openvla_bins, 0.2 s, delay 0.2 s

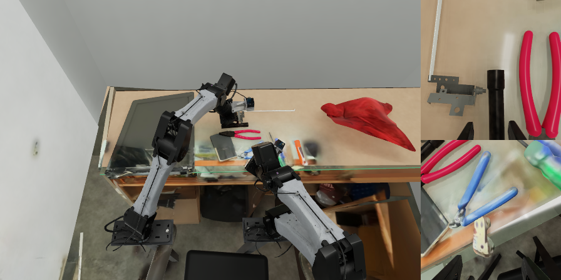R 180 97 942, 0 -6 100, 83 55 3, 56. L 108 -84 1074, 50 36 79, 10 88 -46, 33. Camera 937, 2 -49 -87

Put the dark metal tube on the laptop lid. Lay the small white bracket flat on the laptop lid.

127 128 129 125 128 127 152 128 129 128 127 128 128 86
